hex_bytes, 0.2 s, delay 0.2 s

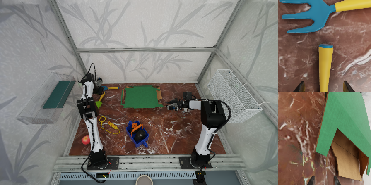R 236 826 565, -82 46 33, -15 -74 65, 24. L -367 810 687, 7 92 37, 98 0 -18, 50. Camera 882, 0 76 65, 100 1 0

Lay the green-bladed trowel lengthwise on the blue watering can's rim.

800800800800800800BEA8108098B47E381884E72D
